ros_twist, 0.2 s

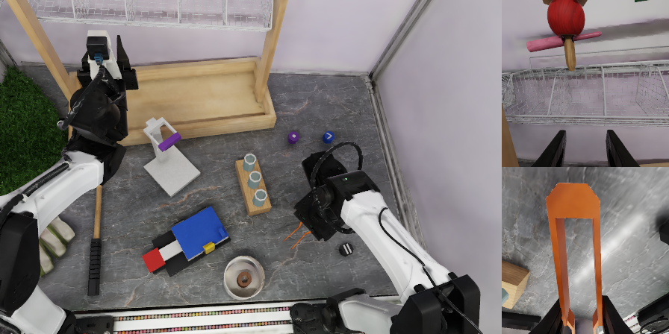R 214 -252 87, 2 1 -100, -78 -62 -2, 35. L 531 191 337, 97 10 22, 12 -99 -7, 36. Camera 5 -6 865, 42 -13 -90, -6 -99 11

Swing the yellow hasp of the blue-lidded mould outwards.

right_twist: {linear: {x: 0.051, y: -0.024, z: 0.024}, angular: {x: 0.00, y: -0.02, z: -0.47}}
right_gripper: {position: 0.033}
left_twist: {linear: {x: -0.099, y: -0.047, z: -0.058}, angular: {x: 0.19, y: 0.30, z: -0.36}}
left_gripper: {position: 0.036}
